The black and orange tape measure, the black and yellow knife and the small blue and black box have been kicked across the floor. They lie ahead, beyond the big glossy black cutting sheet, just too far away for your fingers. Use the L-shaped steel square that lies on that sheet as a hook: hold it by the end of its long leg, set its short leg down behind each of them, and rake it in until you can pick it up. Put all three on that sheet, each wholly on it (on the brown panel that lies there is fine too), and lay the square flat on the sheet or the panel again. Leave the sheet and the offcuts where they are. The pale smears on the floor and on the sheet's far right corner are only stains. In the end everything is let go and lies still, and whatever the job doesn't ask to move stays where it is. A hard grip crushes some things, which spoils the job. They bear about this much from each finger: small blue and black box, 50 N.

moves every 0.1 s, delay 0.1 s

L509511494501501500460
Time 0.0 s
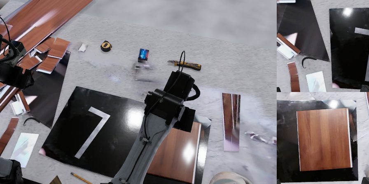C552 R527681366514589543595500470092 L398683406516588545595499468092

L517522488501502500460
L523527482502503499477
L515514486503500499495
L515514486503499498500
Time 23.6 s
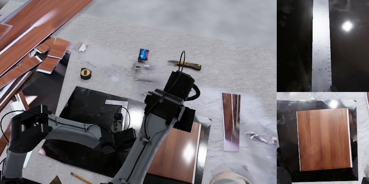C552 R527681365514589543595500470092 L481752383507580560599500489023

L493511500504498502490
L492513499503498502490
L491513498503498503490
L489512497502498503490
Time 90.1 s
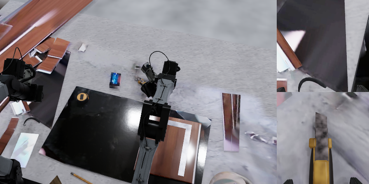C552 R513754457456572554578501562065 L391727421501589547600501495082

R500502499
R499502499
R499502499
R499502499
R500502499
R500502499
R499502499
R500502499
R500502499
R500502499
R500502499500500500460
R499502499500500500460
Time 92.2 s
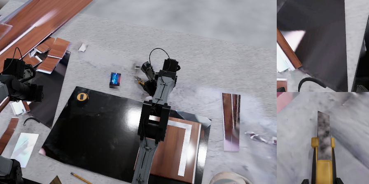C552 R512748454455576548578508562031 L391727421501589547600501495082

R490441484509514498490
R489454479504513500490
R488461475502515501490
R490469473503518500490
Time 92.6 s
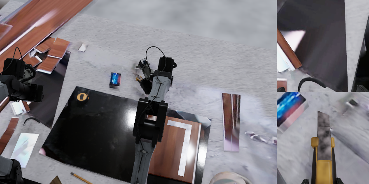C552 R508740449462573557584502554031 L391727421501589547600501495082

R491476469501519500490
R490473469502520500490
R490471469504522500490
R493472472503520500490
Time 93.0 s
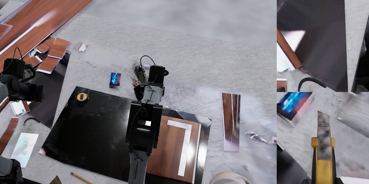C552 R503741437473575561592501540031 L391727421501589547600501495082

R492473471503522500490
R493474470504523500490
R494476471504521500490
R495475472504522500490
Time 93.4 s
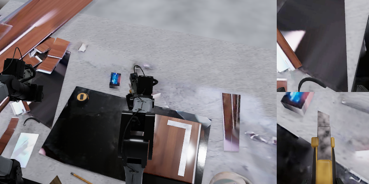C552 R497740425484576563597501524031 L391727421501589547600501495082

R495477470505524500490
R496478473505522500490
R496482473506524500490
R497486472506526500490
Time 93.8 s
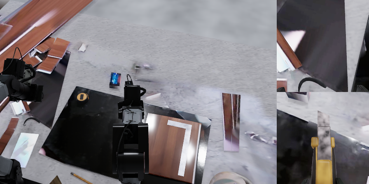C552 R492739415495576565600500507031 L391727421501589547600501495082

R501487479505521500490
R504495486506516500490
R507501492507511500490
R504506490505508499490
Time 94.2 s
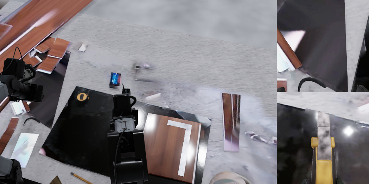C552 R490743407504575566600500493031 L391727421501589547600501495082

R503506493504505500490
R503503498505505500490
R504505499503504500490
R503507498502504499490
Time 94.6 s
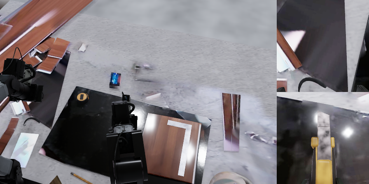C552 R489748405505574567600500492031 L391727421501589547600501495082

R504503499502503499490
R504500501502503499490
R504500502502503500490
R504501503503503500490
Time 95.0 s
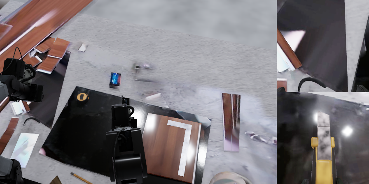C552 R489751404506574567600500492031 L391727421501589547600501495082

R504502502502503500490
R504502501502503499490
R504499502502503500490
R504496502502503500490
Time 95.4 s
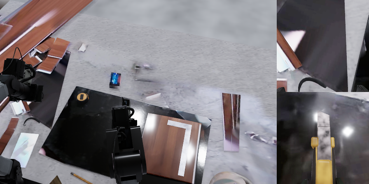C552 R489753404506574567600500492031 L391727421501589547600501495082

R504494502502503500490
R504494503502503500490
R504494502502503500490
R504494502502503500490
R504494503502503500490
R504494503502503500490
R504494503502503500490
R504494503502503500490
R504494502502503499490
R504494502502503499490
R503495502502502499490
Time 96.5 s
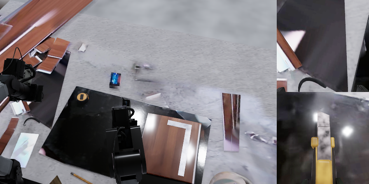C552 R490753404507574567600500490031 L391727421501589547600501495082

R502495502
R502495502
R501495502
R501495502
R501495502
R501495502
R501495502
R501495502
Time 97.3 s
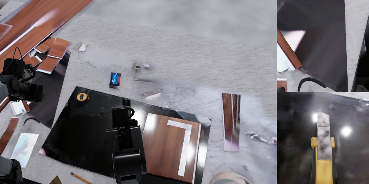C552 R490753404508574567599499489031 L391727421501589547600501495082

R501495502
R500496502
R500496502
R500496502
R500497500501500500540
R499499499500500500540
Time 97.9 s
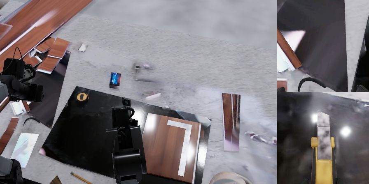C552 R490753405508573567599499489037 L391727421501589547600501495082

R499497499500500500540
R499496499500500500520
R498475503500500500515
R497455507500500500506
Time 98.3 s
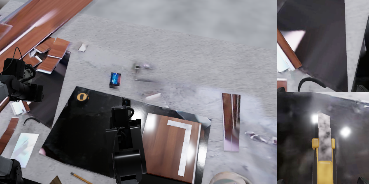C552 R490754403509576564599498489087 L391727421501588547600501495082

R492450529504499501500
R488457547508499502500
R486478547504499501500
R490498530
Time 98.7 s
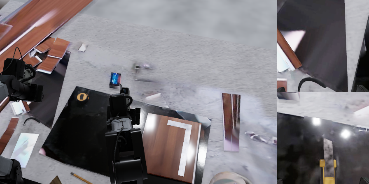C552 R488740414508572568599499489087 L391727421501588547600501495082

R490503529
R489500535
R487497544501499501500
R490498533
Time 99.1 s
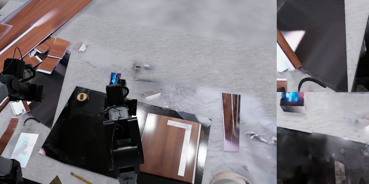C552 R484741425508573568599499490087 L391727421501588547600501495082

R490499533
R488500536
R485500543
R489500532
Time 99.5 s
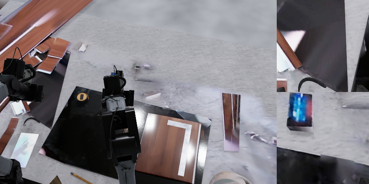C552 R481740436507573568600499490087 L391727421501588547600501495082

R489501533
R489501536500499500500
R488501540
R490502532
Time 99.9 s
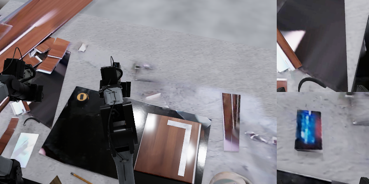C552 R478740448507573568600500491087 L391727421501588547600501495082

R491505526
R492508521
R493510518
R495511514
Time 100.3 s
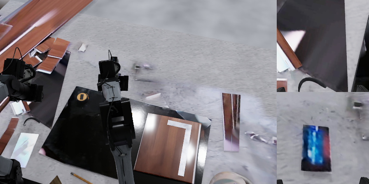C552 R475741455506572569600500491087 L391727421501588547600501495082

R496509513
R497507511
R496507511
R496507510
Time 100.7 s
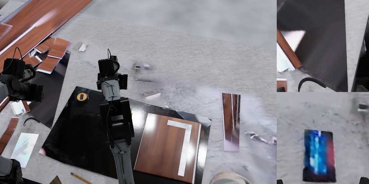C552 R474743458506572569600500491087 L391727421501588547600501495082

R496508509
R497508507
R498506505
R498505503
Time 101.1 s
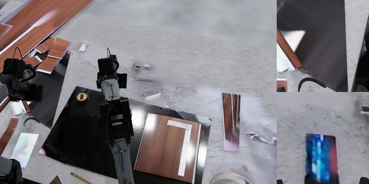C552 R474744460506572569600500491087 L391727421501588547600501495082

R498504503
R498504503
R498504502
R499505502
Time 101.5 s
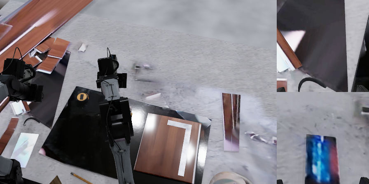C552 R474744461506572569600500491087 L391727421501588547600501495082

R499505502
R499505502
R499505502
R499505502
R499505502
R499505502
R499505502
R499505501
R499503500
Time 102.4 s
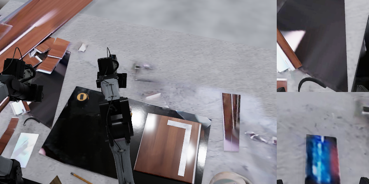C552 R474745461507573568600499491087 L391727421501588547600501495082

hold
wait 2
R500506508
R501512514
R501513513
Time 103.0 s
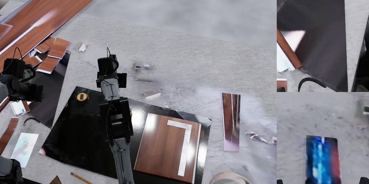C552 R473746463506572569600500491087 L391727421501588547600501495082

R503515510
R504511509
R504508510
R505507509
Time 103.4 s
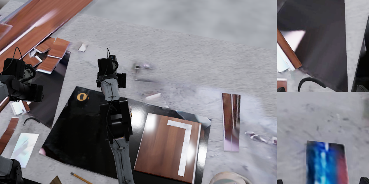C552 R473751466507573568600499491087 L391727421501588547600501495082

R505506507
R505507504
R505507502
R505509502
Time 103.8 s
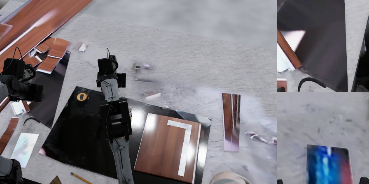C552 R472753468507573568600499491087 L391727421501588547600501495082

R504509502
R504508502
R505506501
R505503501
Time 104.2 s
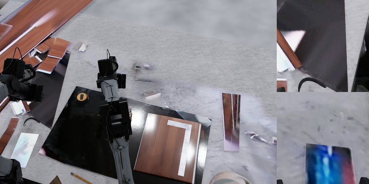C552 R472754468507573568600499491087 L391727421501588547600501495082

R504501502
R504502501
R505502501
R505502501
R505502501
R504502501
R504502501
R504502501
R505502501
R505502501
R503502501
R503503500
R503502501
R503502501
R503503500
R503502500
R504502500
R504503500
R503502500
R503503500
R503503500
R503503500
R503503500500499500495
R503503500500498500495
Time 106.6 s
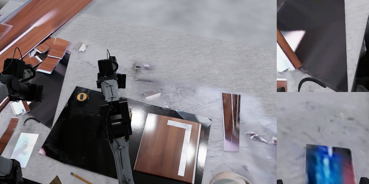C552 R472754468506572569600500491086 L391727421501588547600501495082

R504504499499499500490
R504505498498499500490
R504505498498499500490
R504505498498499500490
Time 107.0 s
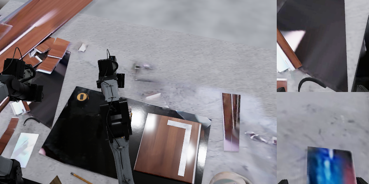C552 R472754469506572569600500491073 L391727421501588547600501495082

R504505498498499500490
R504505498498499500490
R502504498498499500490
R501504498499499500490
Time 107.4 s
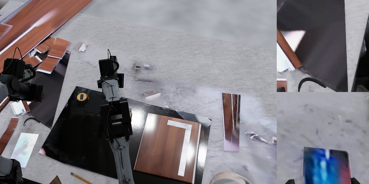C552 R473754469507572569600500491058 L391727421501588547600501495082

R499503498499499500490
R498503498499499500490
R498504498499499500490
R499503498499499500490
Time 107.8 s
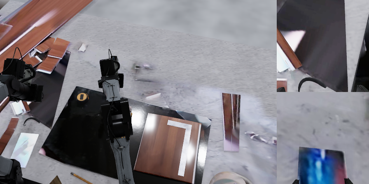C552 R474754469507572569600499490046 L391727421501588547600501495082

R499503498499499500490
R499503498499499500495
R498504498499499500495
R496484498499499500495
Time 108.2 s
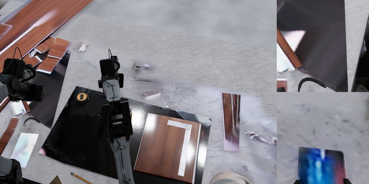C552 R474754469507572569600499491046 L391727421501588547600501495082

R495464497499500500505
R495446497
R495430501505501501500
R493431492509500501500
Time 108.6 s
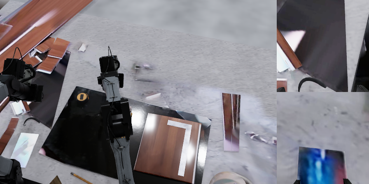C552 R474751465508579561600497491046 L391727421501588547600501495082

R490435479510500502500
R489444468508500501500
R488457462506501501500
R490469459505502501500
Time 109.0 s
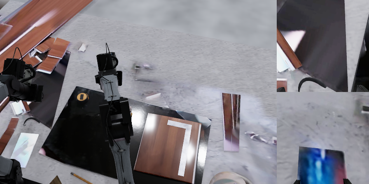C552 R472739457505576565600499493046 L391727421501588547600501495082

R492477456504503500500
R496477471505503500500
R496475472506503501500
R496474468507504501500
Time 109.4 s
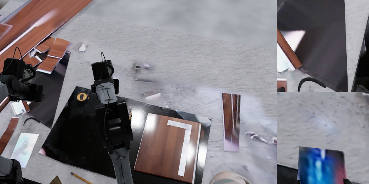C552 R470740445505576565600499494046 L391727421501588547600501495082

R495476458505504501500
R495474471506503501500
R495478472506503501500
R497485469506504500500
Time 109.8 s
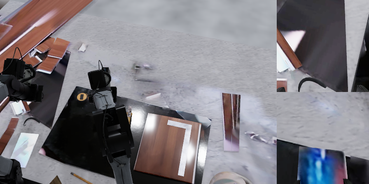C552 R468739434505576565600499494046 L391727421501588547600501495082

R497490462505503500500
R496498470505503500500
R498503479505504501500
R500506485505504501500
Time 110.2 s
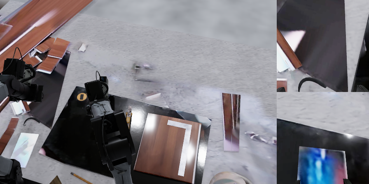C552 R466743424505575566600499494046 L391727421501588547600501495082

R501506488504504500500
R501503492504503500500
R501502495504503500500
R501503495503503500500
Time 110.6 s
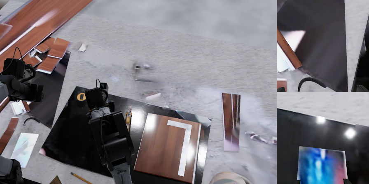C552 R466748422505574567600499493046 L391727421501588547600501495082

R501502495502503500500
R501504496502503499500
R501506496502503499500
R501509496
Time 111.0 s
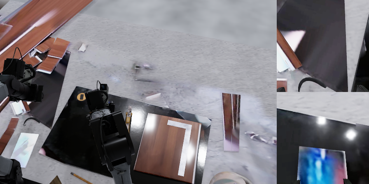C552 R466749422505573568600500493046 L391727421501588547600501495082

R502510495
R502508496
R502505496
R502502496
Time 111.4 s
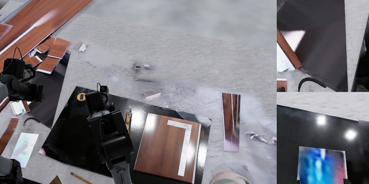C552 R466751421505573568600500493046 L391727421501588547600501495082

R502500496
R501500496
R501500496
R501500496
R501500496
R501500496
R501500497
R501499497
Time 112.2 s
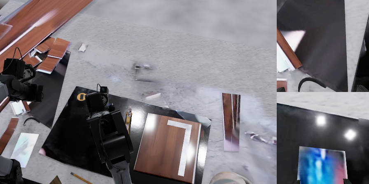C552 R466752421506573568600499492046 L391727421501588547600501495082

R501498498
R501498498
R501498499
R501498499
R501499499
R501499499
R501498499
R501498499
R501498499
R501499499
R501499499
R501498499
R501498499
R501498499
R501498499
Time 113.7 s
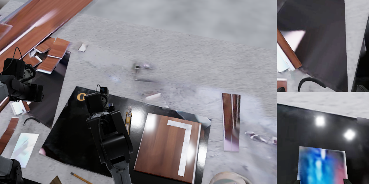C552 R466752421507573568600499491046 L391727421501588547600501495082

R500499499500500500532
R499499499500500500532
R498498499500499501518
R498495500
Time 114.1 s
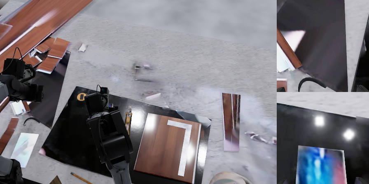C552 R466752420508573568600499490076 L391727421501588547600501495082

R498479498
R498464496
R498447494503500502500
R497435496506500503500
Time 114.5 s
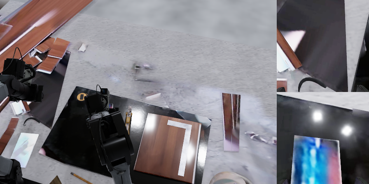C552 R468749416509576564599496491076 L391727421501588547600501495082

R500436488507500503500
R505440481506500503500
R504457486505500503500
R502478492503500502500
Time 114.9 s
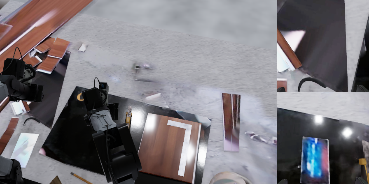C552 R469731411507573568600499491076 L391727421501588547600501495082

R500495497
R500500497
R500498498
R500498498
